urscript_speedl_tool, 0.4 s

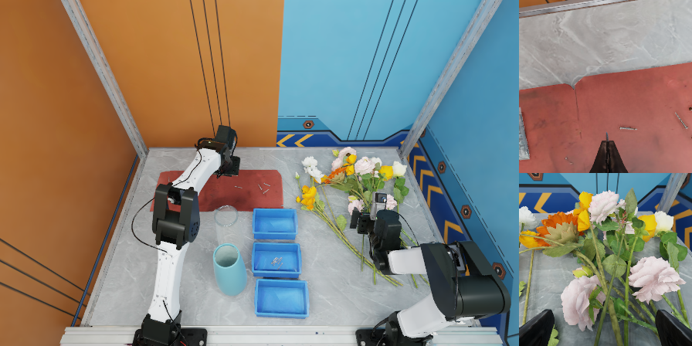R 370 817 499, 14 41 90, 99 -6 -13, 94. L -121 807 673, 5 89 45, 99 1 -13, 2. Camera 900, 0 77 63, 100 1 0

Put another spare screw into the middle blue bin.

speedl(in_tool([0.000, 0.000, 0.000, 0.00, 0.00, 0.00]), a=5) # right
rq_move(0) # right
speedl(in_tool([-0.023, 0.040, -0.040, -0.03, -0.09, 0.10]), a=5) # left
rq_move(255) # left
